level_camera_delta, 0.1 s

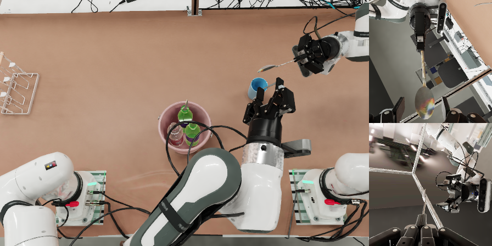R 331 567 392, -80 -38 -47, 38 29 -88, 3. L 216 523 276, 25 11 96, -51 86 3, 59. Camera 1027, -1 95 32, 100 2 0

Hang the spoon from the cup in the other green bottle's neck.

R500500500500500500498 L491489504506496500499
